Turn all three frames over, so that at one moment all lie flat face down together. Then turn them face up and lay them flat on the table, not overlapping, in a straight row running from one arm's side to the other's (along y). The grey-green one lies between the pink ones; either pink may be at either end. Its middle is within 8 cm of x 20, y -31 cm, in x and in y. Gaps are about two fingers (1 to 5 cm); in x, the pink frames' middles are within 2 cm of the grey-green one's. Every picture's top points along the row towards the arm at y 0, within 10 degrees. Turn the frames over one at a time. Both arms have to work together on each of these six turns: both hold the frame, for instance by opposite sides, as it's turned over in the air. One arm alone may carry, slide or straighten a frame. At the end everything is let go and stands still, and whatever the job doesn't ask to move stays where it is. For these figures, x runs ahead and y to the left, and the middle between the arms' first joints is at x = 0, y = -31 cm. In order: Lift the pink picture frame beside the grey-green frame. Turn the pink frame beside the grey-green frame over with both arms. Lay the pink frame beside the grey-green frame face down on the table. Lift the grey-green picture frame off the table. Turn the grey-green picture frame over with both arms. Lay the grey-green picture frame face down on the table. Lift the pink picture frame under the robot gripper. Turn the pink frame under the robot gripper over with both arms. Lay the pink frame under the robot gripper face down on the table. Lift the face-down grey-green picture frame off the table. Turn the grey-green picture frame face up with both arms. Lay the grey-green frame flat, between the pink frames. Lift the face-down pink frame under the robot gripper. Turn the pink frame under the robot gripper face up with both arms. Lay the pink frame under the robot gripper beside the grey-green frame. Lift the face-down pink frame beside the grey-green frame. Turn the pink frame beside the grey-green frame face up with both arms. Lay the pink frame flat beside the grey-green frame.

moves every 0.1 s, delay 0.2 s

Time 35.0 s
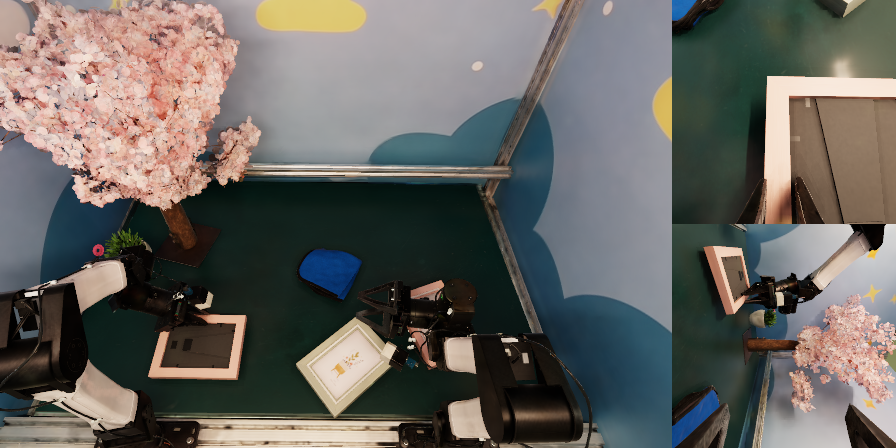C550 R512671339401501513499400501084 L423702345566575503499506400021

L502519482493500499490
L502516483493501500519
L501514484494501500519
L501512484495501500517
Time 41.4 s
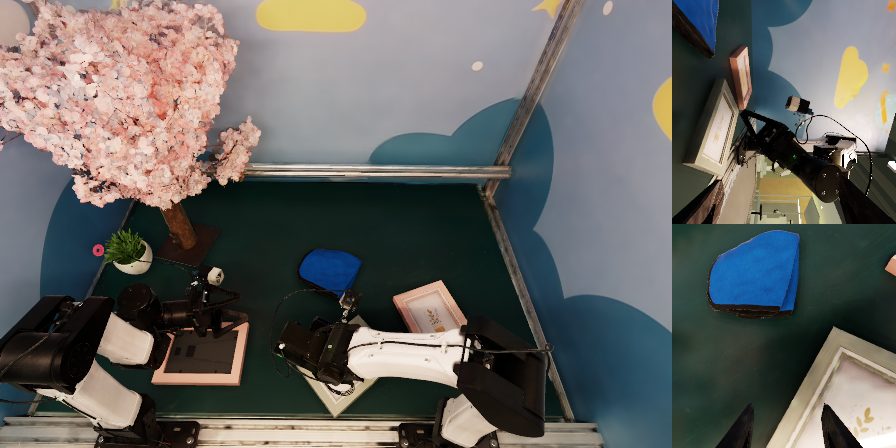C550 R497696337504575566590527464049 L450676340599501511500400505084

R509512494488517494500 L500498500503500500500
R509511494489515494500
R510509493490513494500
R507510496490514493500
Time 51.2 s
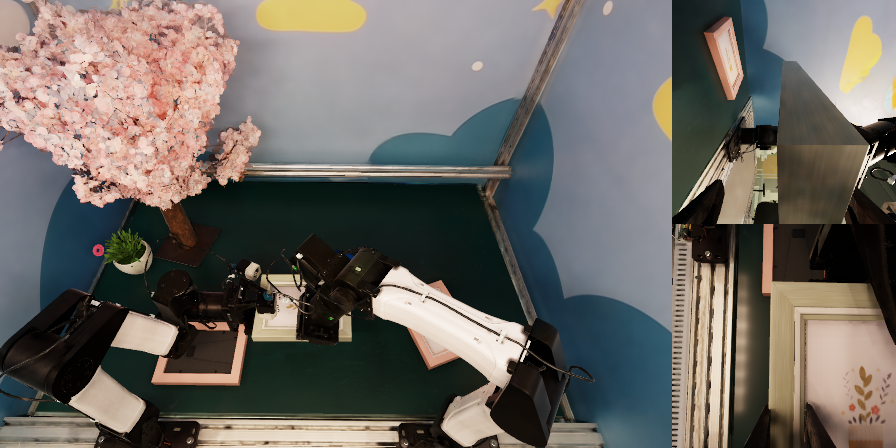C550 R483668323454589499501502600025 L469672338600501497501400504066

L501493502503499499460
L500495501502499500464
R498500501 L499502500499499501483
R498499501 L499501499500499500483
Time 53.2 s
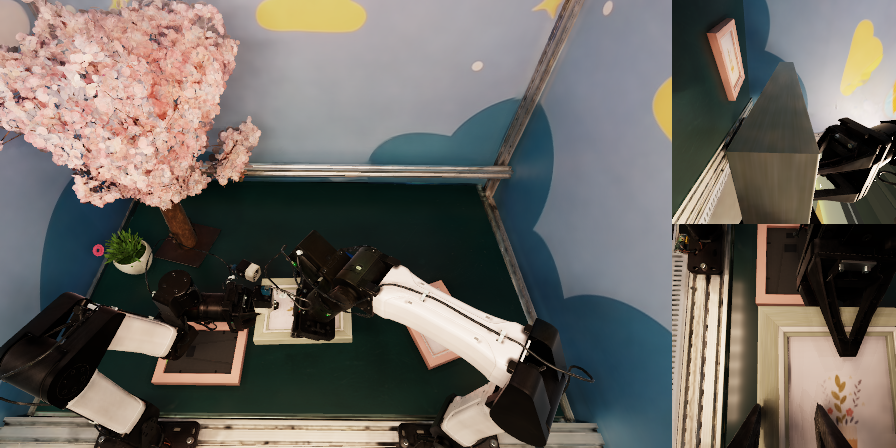C550 R480667325450587502502499600039 L469672338600502498502400504018

R509490490487508504540 L501494501503501499490
R509482493483512508526 L500494501503501499490
R508478496481514511506 L498495501
R510481500480514512500 L496497500
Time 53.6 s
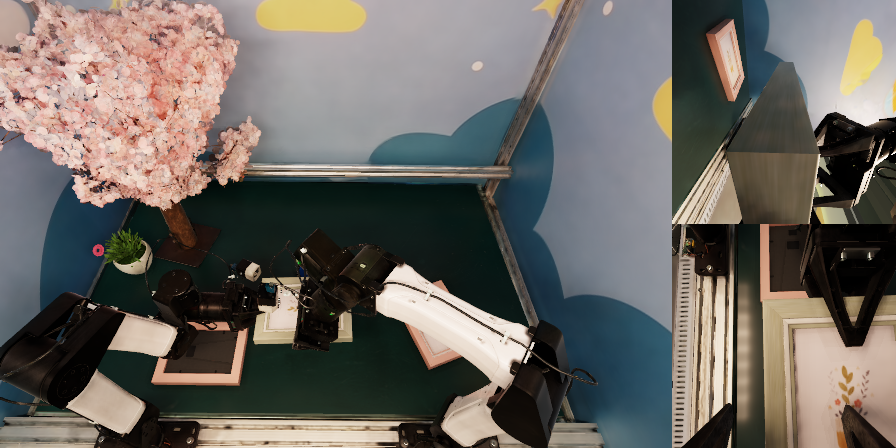C550 R482665324449586498506506600080 L469672338600501498501400504018

R510484502480514513500 L495498500
R512488503480514513500 L495498499
R513494502480513513500 L495498498
R513497504480513514500 L495499498
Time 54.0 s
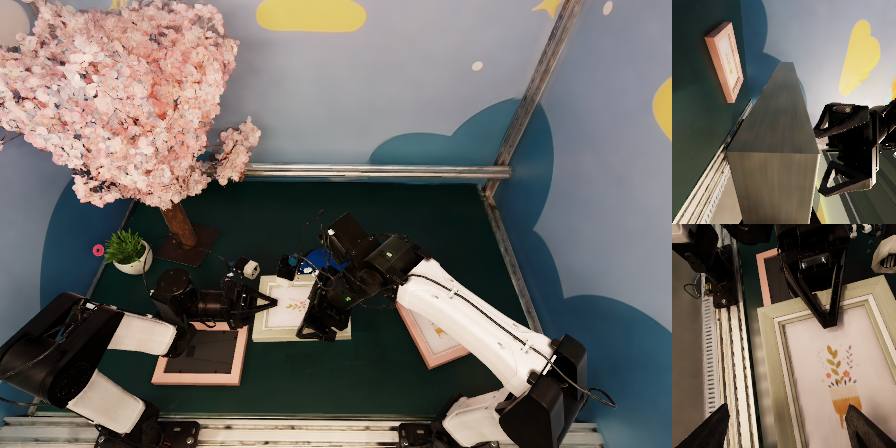C550 R487658327436577494523526594084 L468671339600501499501400502018

R512498506481513515500 L494499497
R511497507482513516500 L494499497
R511496507482513516500 L494499496
R510496508483513517500 L494499496
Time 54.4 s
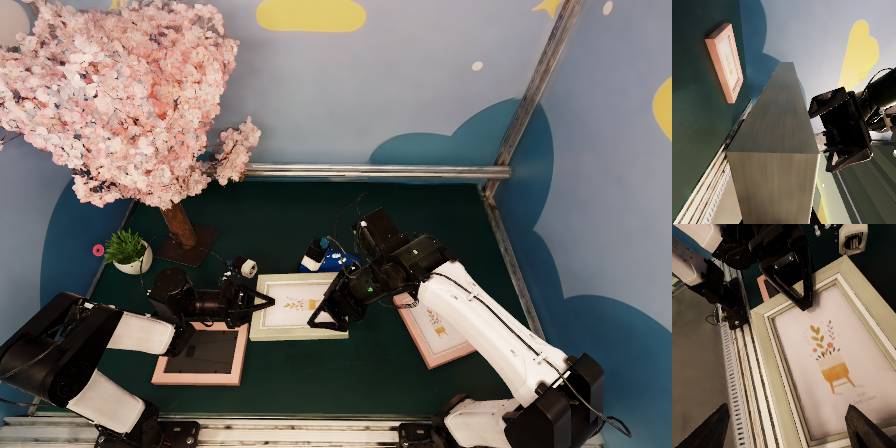C550 R492657329427568494533544584084 L467671340600501499501400502018

R511496509483513517500 L494500495
R511496509483512517500 L494500495
R511496510484512517500 L494500495
R511497511484512518500 L494500494
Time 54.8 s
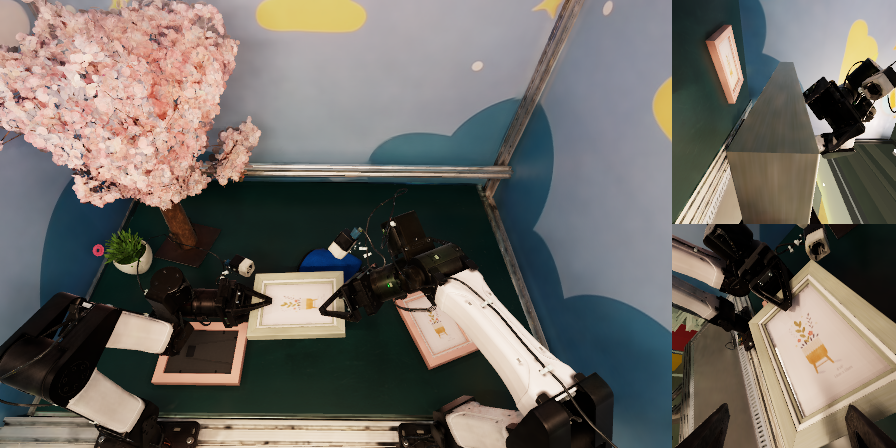C550 R498656333416555497538562569084 L466671340600501498501400501018

R512498510484512518500 L494501494
R512498512484511519500 L494501494
R512498513484511519500 L494501494
R511501513484510519500 L493502494
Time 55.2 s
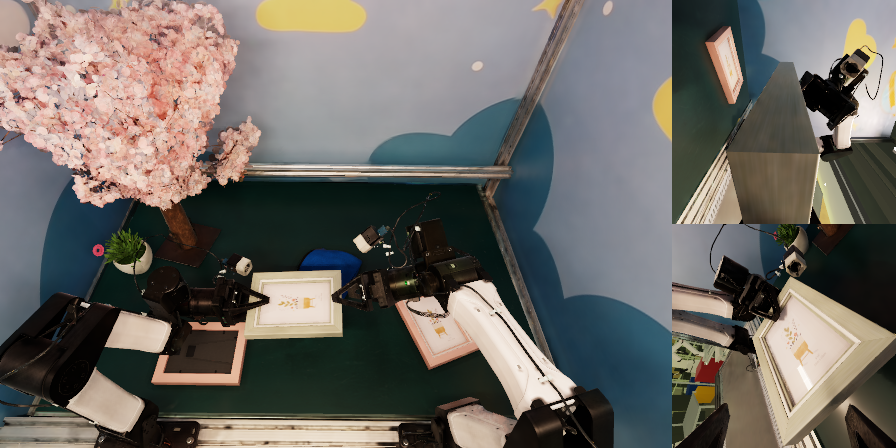C550 R503656337409541504537578551084 L464670340600500498500400500018

R511503513484510519500 L493502493
R507506511484509519500 L493502493
R504507510484508519500 L494502493497501500490
R501508507485507519500 L496501494
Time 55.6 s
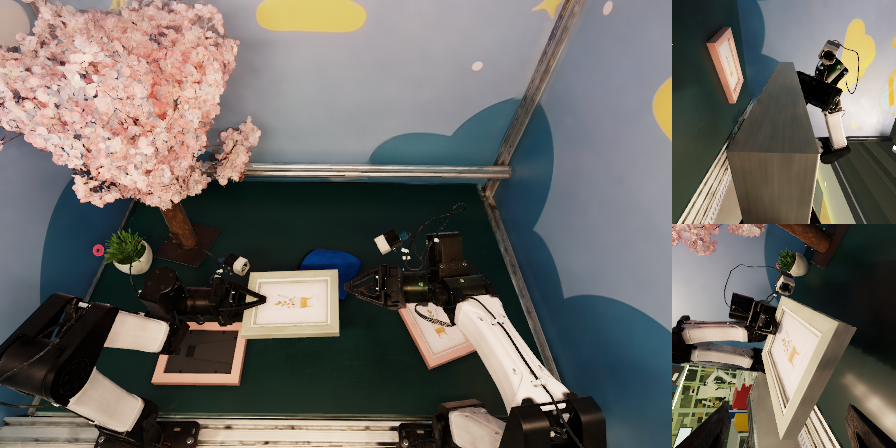C550 R508659340404526512528591530084 L463670340600500498500400499018

R501507505486507519500 L497502494
R500510503486507519500 L498503494497500500490
R500513502486507519500 L498503495497500500490
R494511501492503514500 L498504495496500500490
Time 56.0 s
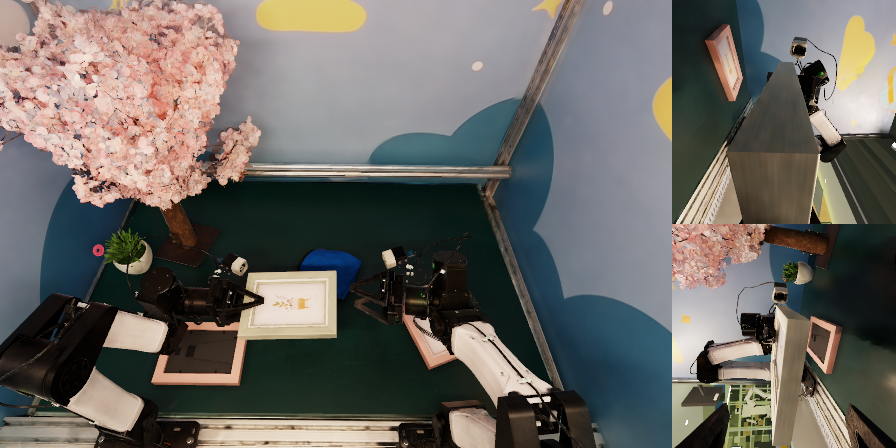C550 R509667341402510518511599505084 L462670340600500497500400498018

R487507498497499510500 L499503497497500501490
R477498496503495507500 L499502498
R473489496508493504500
R474490498508494503500
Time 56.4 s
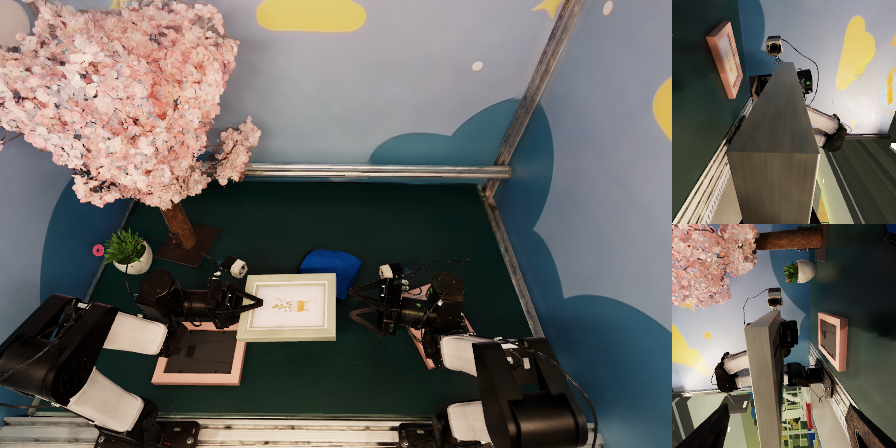C550 R507673340401503517502600491084 L461670339600500497500400501018

R479492502506496502500 L500502500
R485496505504499501500
R488498504503500501500
R489500504503500501500
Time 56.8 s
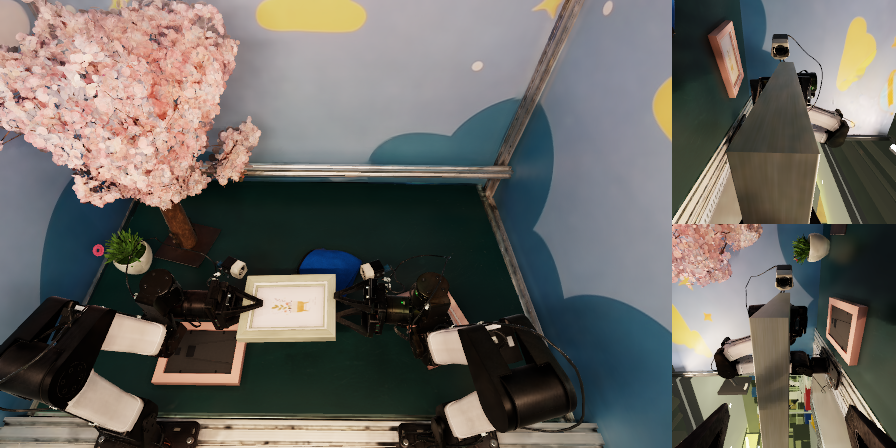C550 R499671338400500506500600495084 L461671338600501497501400502018

R488501503502499500500
R489501504
R489500503503500500500
R489503503502500500500
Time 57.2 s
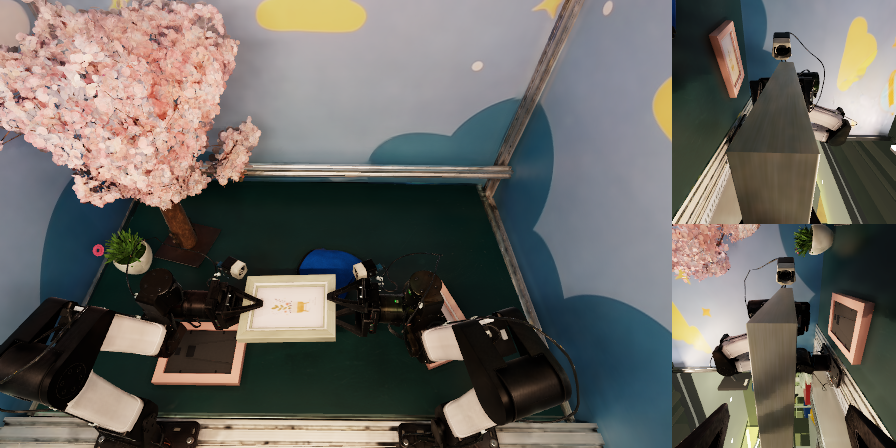C550 R496670337400500503500600496084 L461671338600501497501400502018

R490504504
R493504505501501500460
R496502506502502500460
R497501506502502500460
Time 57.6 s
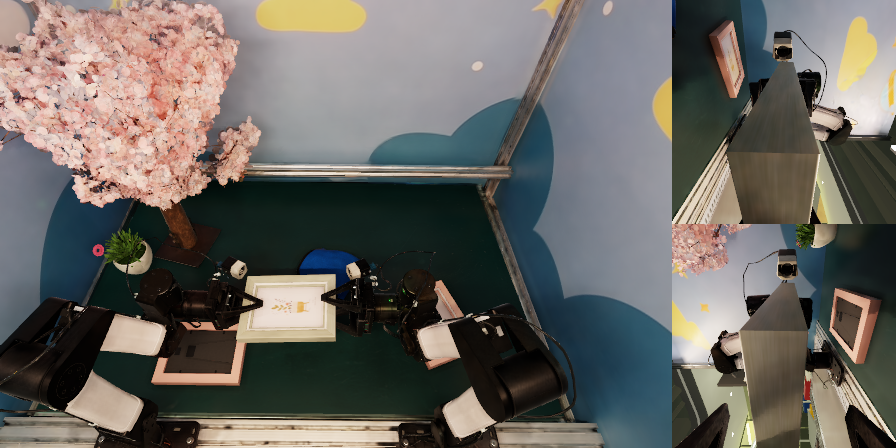C550 R493670337400500500500600496075 L461671338600501497501400502018

R498501505502502500460
R498502505502502500465
R498504503501502500481 L500498500
R498504503501502500481 L500498500
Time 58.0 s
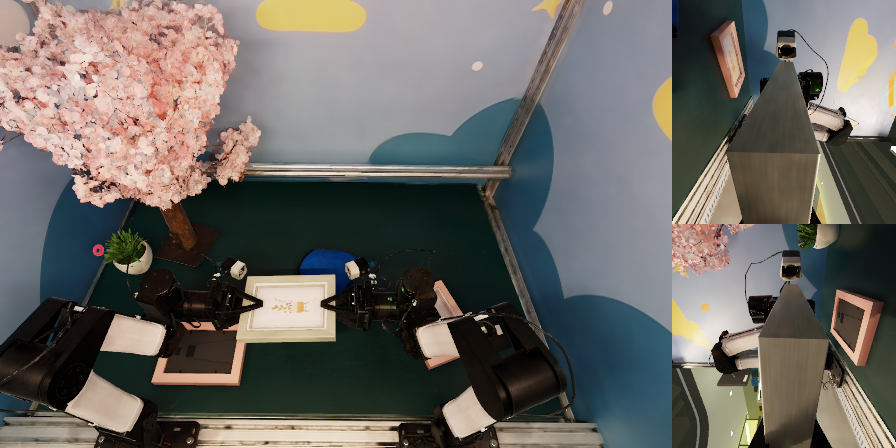C550 R493670337400499500499600497021 L461671339600501497501400503018

R499503503501502500481 L501498499
R500503503 L501498500
R500503503 L501498500
R500503503 L500497500
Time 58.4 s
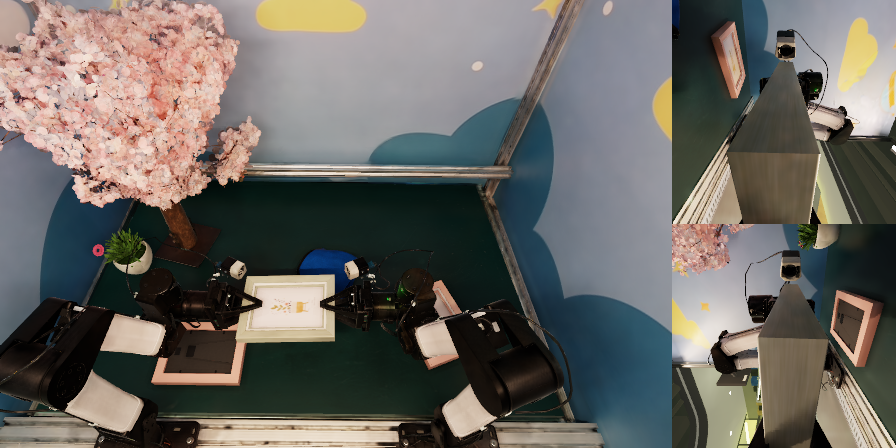C550 R493670337400499500499600498021 L461671339600501497501400502018

R500503503 L500498500
R500503502 L500498500
R500503503 L501498500
R500503503 L500498500
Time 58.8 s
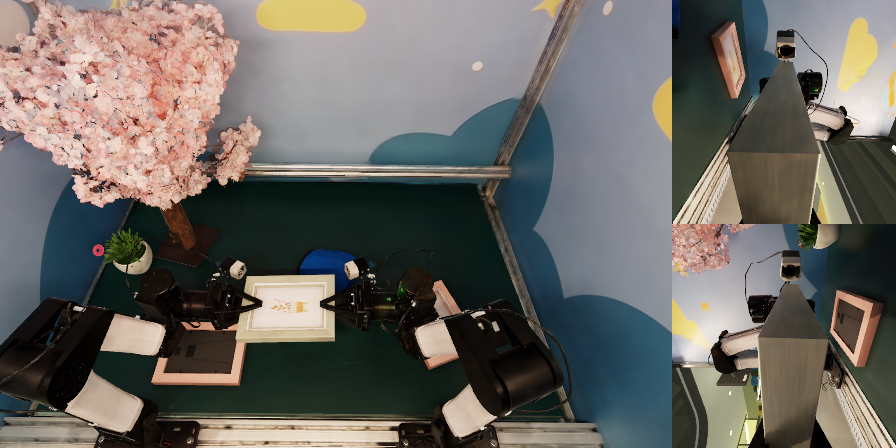C550 R493670337400499500499600498021 L461671339600501497501400502018

R500503503
R500503502522502499490 L501499500523500499490
R500503503545502500490 L500499501545500499490
R500503503564502500490 L500499501564500499490
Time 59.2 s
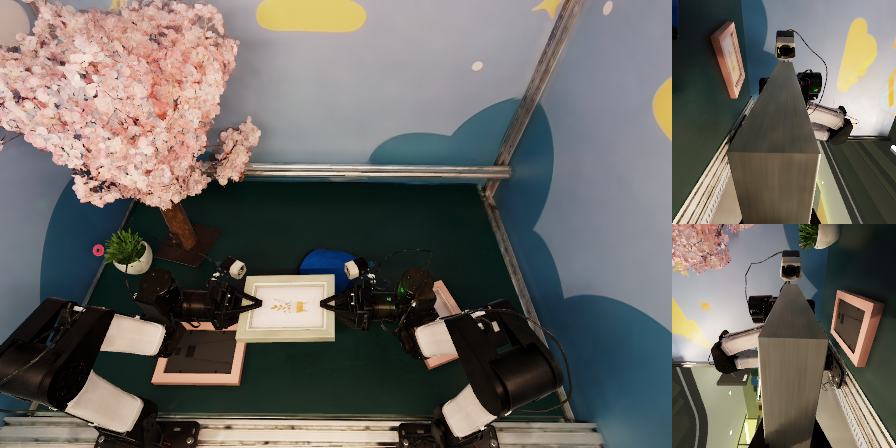C550 R493670337400499499499600499021 L461671339600501498501400500018

R500503503574502500490 L501499500574500500490
R500503503580503500490 L501500500580500500490
R500502504582503501490 L501500500582500500490
R500501504584503501490 L501500500583500500490
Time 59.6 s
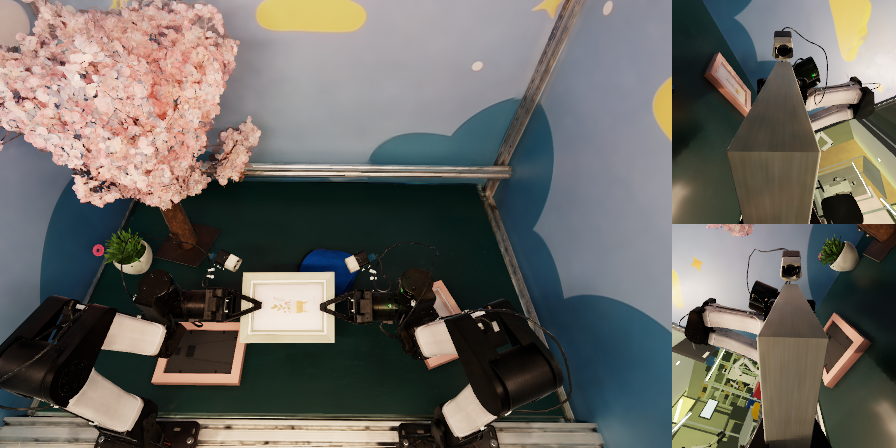C550 R492671337400499498499586550021 L461671339600501498500414449019

R500500503585502501490 L501501499584500501490
R500500501585501501490 L501502498585501501490
R500501499584500500490 L501503497584502502490
R500501498583499500490 L501504496583502502490
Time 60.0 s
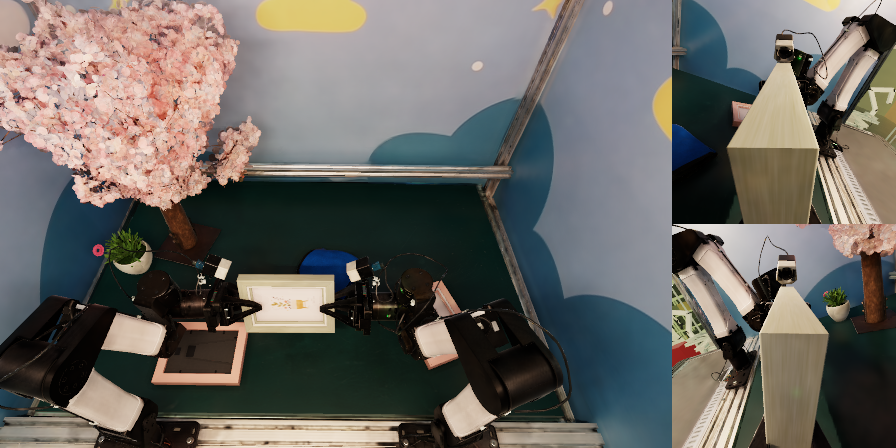C550 R492671338400500501501526597020 L461670339600500501501475403018

R500502497581499499490 L501506496581502503490
R501503497580499499490 L501508496580502503490
R501504496579499498490 L501510496579502503490
R501505496578498498490 L501511497578502504490
